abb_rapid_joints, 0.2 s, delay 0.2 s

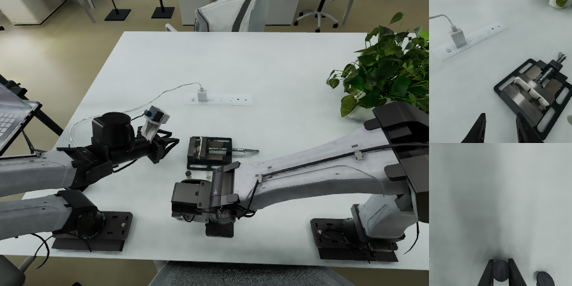R joints 86 112 70 -45 0 -3, 23 7 16, 0 6 -100, 100 -3 0, 17. L joints -33 62 12 20 9 5, 245 156 95, 63 -61 -49, -69 -72 1, 36. Camera -83 5 563, 56 3 -83, 3 -100 -1
T_ROB_R: MoveAbsJ [86.1,111.5,70.5,-45.4,-0.2,-2.5], vmax, fine, tool0;
T_ROB_R: g_MoveTo 17.4;
T_ROB_L: MoveAbsJ [-33.3,62.1,12.4,20.1,9.5,4.7], vmax, fine, tool0;
T_ROB_L: g_MoveTo 36.2;

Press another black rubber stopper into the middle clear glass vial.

T_ROB_R: MoveAbsJ [85.3,105.5,72.6,-52.0,-0.5,-4.0], vmax, fine, tool0;
T_ROB_R: g_MoveTo 3.6;
T_ROB_L: g_MoveTo 36.6;
